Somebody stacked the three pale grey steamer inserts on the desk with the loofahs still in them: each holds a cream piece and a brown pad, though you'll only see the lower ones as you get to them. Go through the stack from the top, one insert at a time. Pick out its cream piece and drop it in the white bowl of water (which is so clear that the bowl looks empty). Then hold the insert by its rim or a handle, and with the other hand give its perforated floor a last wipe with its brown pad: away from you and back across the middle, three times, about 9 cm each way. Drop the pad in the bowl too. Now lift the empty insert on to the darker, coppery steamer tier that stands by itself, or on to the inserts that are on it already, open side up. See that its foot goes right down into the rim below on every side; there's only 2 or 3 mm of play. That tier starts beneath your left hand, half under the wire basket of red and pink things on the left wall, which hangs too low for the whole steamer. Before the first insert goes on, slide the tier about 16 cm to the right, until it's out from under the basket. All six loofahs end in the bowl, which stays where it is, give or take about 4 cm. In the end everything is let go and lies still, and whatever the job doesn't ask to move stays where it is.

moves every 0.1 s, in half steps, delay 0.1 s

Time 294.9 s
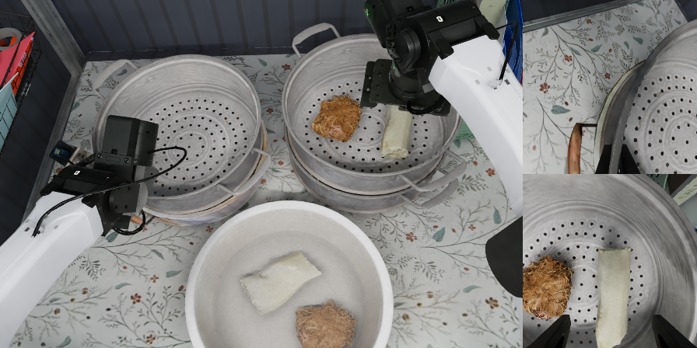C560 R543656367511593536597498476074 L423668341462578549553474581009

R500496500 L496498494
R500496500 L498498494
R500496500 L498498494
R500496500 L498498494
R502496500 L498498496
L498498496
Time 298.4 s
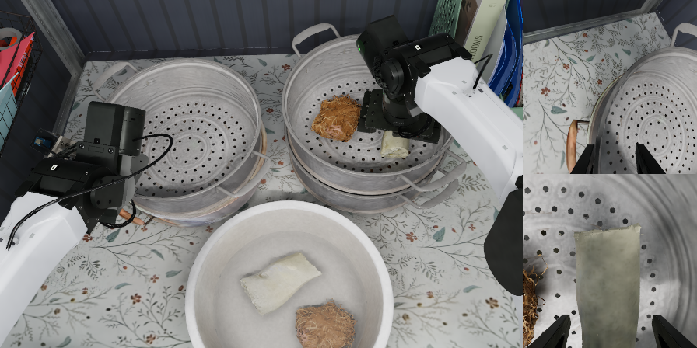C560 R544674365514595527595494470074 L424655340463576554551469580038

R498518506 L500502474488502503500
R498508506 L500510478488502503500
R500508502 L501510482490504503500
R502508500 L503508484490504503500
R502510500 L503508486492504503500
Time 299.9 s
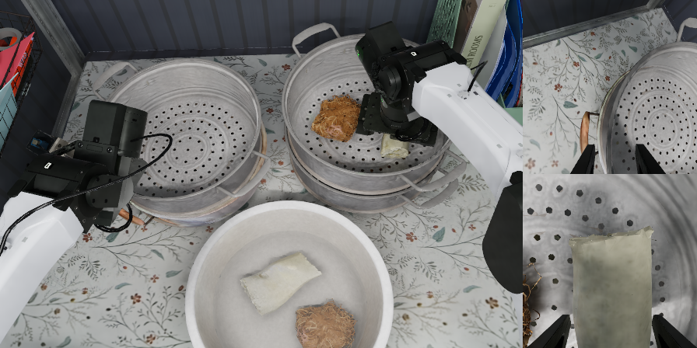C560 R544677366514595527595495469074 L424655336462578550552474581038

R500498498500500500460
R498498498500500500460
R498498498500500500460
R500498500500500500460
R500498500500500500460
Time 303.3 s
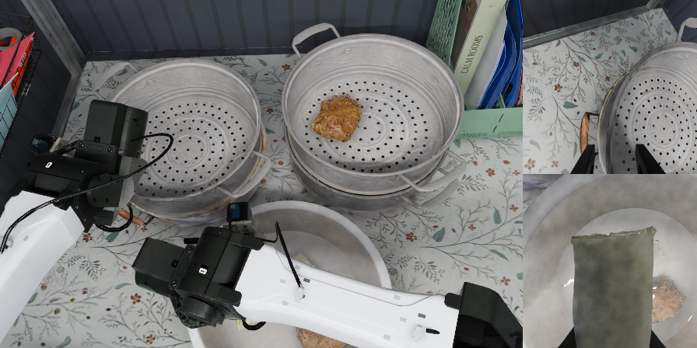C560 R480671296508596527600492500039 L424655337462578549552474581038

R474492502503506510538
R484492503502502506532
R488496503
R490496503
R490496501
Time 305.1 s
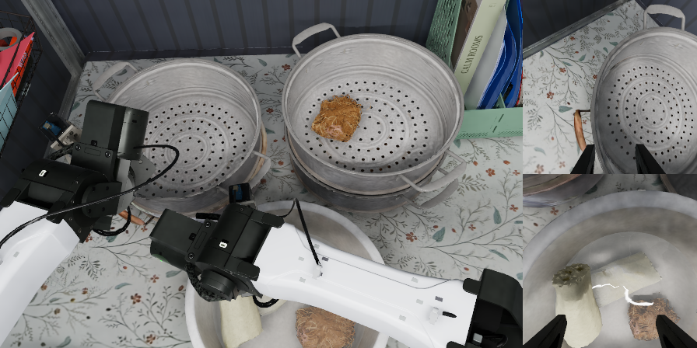C560 R485665308500595531599495514082 L431648337473575560576479561038

R556412604519442513500 L587468510505590514500
R551426601515440513506 L593474509507592514500
R547436597513438515506 L595480509507594514500
R547444597511436517506 L599488507509594513500
R545446595512432521500 L603494507509596513500
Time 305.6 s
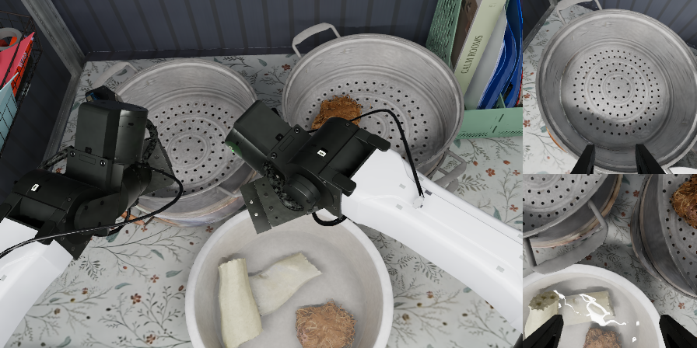C560 R499654331485592535591499541089 L446644339499573568598487515038

R543454595512430523500 L603498507509596513500
R539456597516428525500 L605500506509596513500
R533466602520428525500 L607502508509596515500
R532488604520428521500 L609494510511596513500
R535506602519428519500 L611482510513598511500
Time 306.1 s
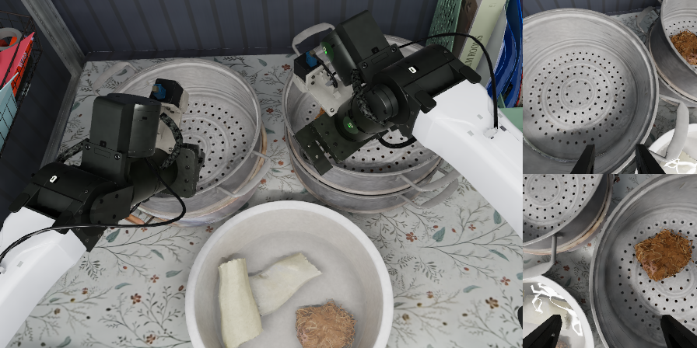C560 R513651352466588532574504568091 L462646341525575561593499463038

R537510598522428520500 L609478508513598509500
R536508578522434520500 L608484502513598511500
R530504560519440519500 L606492494509596511500
R515498535515450517500 L605498486507596514500
R503494520513460515500 L603500482505596512500
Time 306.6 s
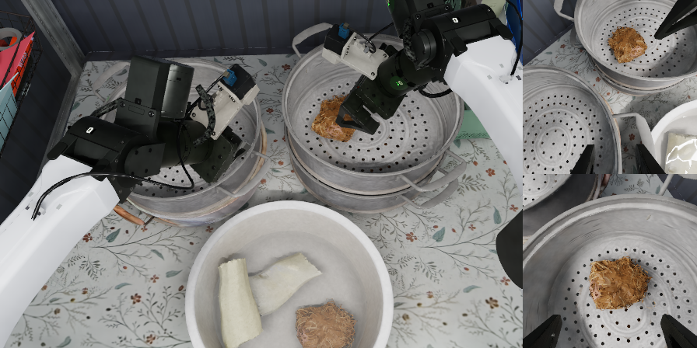C560 R524657372451583527549501587091 L480644346547576546560510421038

R496490500507472514500 L599506479505596512500
R489484493505480512500 L594510473505596512500
R489482493503486510500 L590516465505596510500
R490482495503490510500 L587518462503594510500
R492486497501492510500 L581524456503594508500
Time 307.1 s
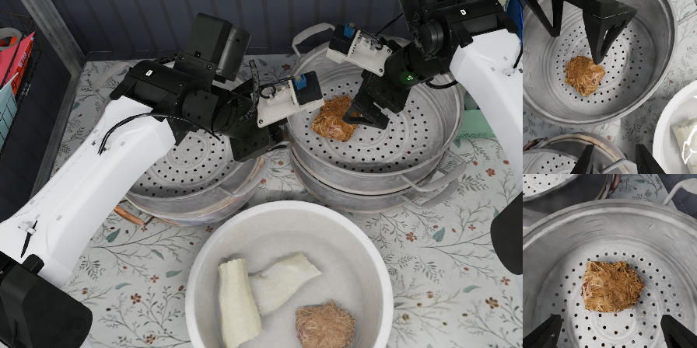C560 R524657372447581524540499591091 L499646347556580522510520403038

R494490494501494508500 L577528452503592508500
R494492496501496508500 L564534445500584506500
R498494498 L554532444500578504500
R500494500 L536526447496560502500
R504496502 L525518454494546498500
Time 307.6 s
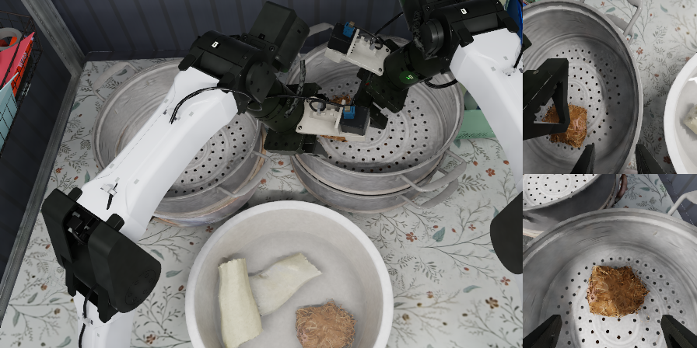C560 R522656371443579522538501593091 L512652344554584502463526411038

R504498502 L511510461492530497500
L506504468490520495500
L506500473489514493500
R500492500 L508498477489510493500
R500490500 L510500477487508493500
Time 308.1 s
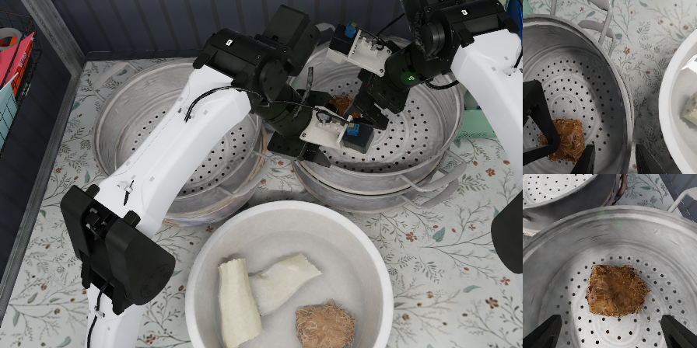C560 R523657371443579522538502593091 L512653342552585498453526415038

R500490500 L511500479487508493500
R500490500 L509502481487506493500
R500490500 L507502485492504495500
R500490500 L503500490494502496500
R500490500 L502500494
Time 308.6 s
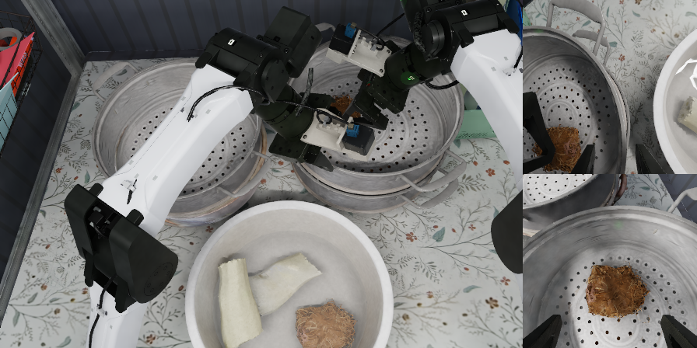C560 R523657371443579522538502593091 L513653340555583492451524416038

R500492500
R500492500
R500492500
R500492500
R500494500
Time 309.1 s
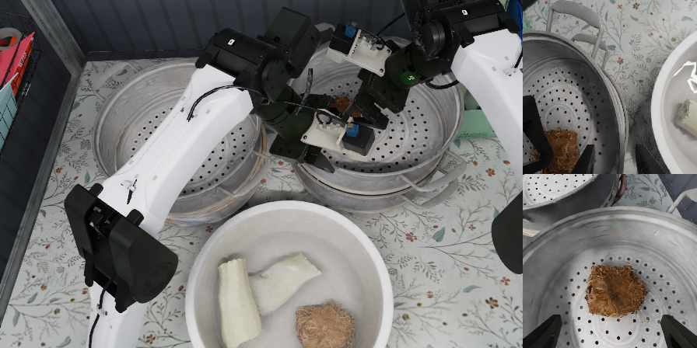C560 R523656371443579522538501593091 L513653339555583491451523416038

hold
hold
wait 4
R494514506500504498500 L502516504
R489526515498510496500 L506530506502502502500
R480552526498520494500 L511540507
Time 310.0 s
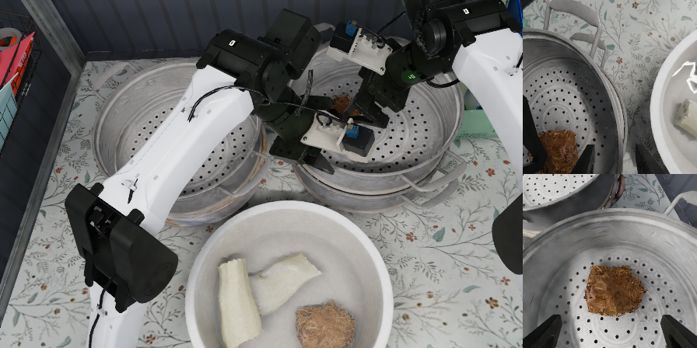C560 R523656372444579524540500592091 L513655339554584489451521415038

R466578531496526494500 L515538511506502500500
R468590524494524494500 L517534513508500497500
R474580524496518496500 L517530515510500495500
R486568525500514500500 L517524515510500495500
R492570523500508500500 L515514517512500495500
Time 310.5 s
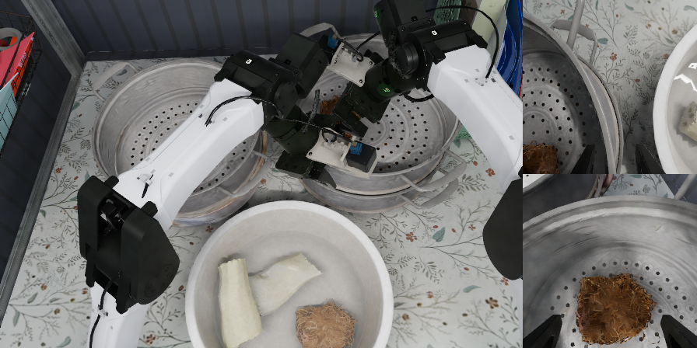C560 R518665375449581529549500587091 L515666338552584487450518415038

R493574515 L513496517512500495500
R493566513 L509492513510498495500
R495558510 L505488512508498497500
R494552506 L505490510508498497500
R496548502 L503486508506498498500
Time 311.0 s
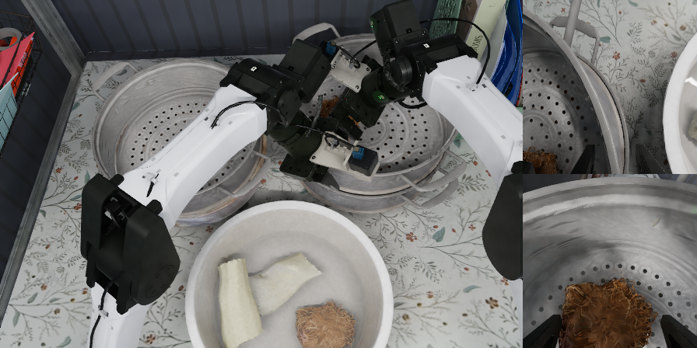C560 R517670377449580531551499586091 L516667339554584488450521416038

R496548500494502498500 L503488508506498500500
R496550498492502499500 L500488506
R498548498492502499500 L500486504
R496542498494500498500 L502486504
R496536498494500498500 L502486504
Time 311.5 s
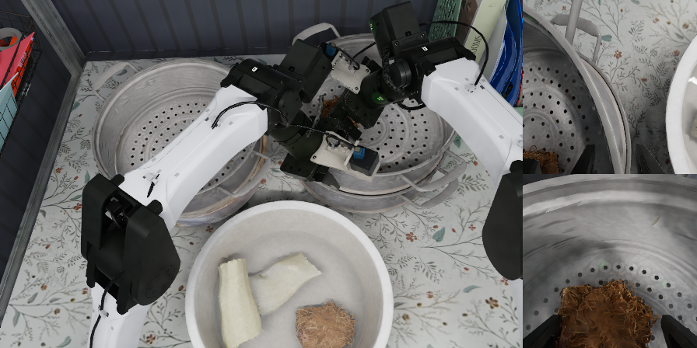C560 R517672378449580532552499586091 L516667339553584489450521416038

R498528498 L502486504
R500518498 L502486504
R504510498 L500488502
R504504500 L500492500
R504498500 L500496498
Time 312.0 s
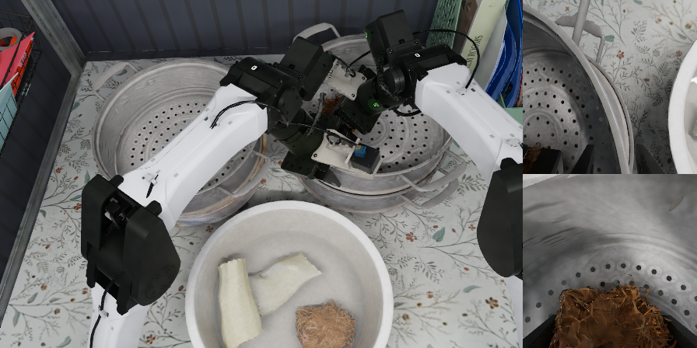C560 R517677377450581529552501586091 L517666340554584491450522416038

R502494502 L500496498
R500494502 L498496500
R500494502 L500496500
R500494502
R500494500
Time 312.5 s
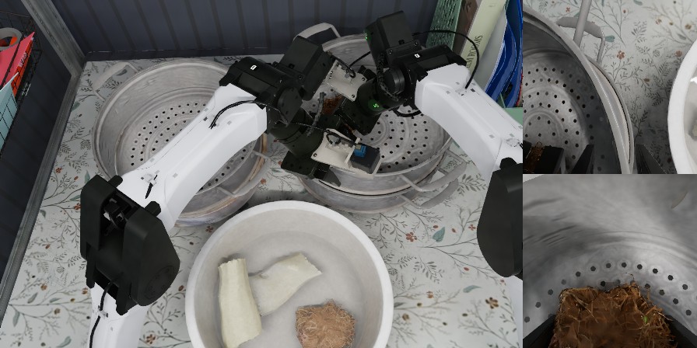C560 R517677377450581529552501586091 L517666340554584491450523416038

R500494500
R500494500
R500494500
R500494500
R500494500
R500494500
R498494500
R498494500502500500460 L498502498500500500462
R500494500502500500460 L498502498500500500462
R500494502502500500460 L498500498500500500485
R502496500500500500460 L502500502502502498492
R502496500500500500460 L502500504502502498492
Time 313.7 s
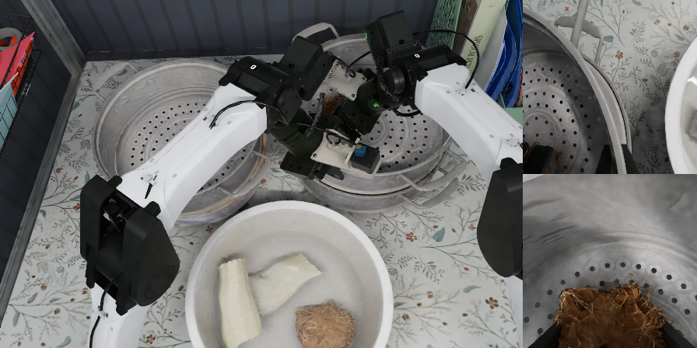C560 R517677377450581529552501586073 L516666340553584490451522416009

R500496498500500500460 L502500502502502498492
R500496498
R500496498
R506488496
R507480489
R522480470500500498490
R535480451500502496490
R548480438500502496490
